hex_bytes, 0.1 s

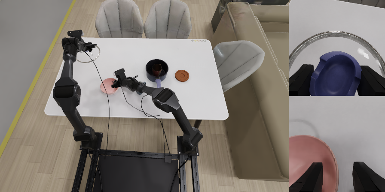R -201 898 611, -58 61 54, 78 21 60, 33. L -376 690 716, -8 76 64, 99 0 12, 52. Camera 955, -1 88 48, 100 1 0

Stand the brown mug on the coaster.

85B85C7727C57E6809171800800800800800800DCC
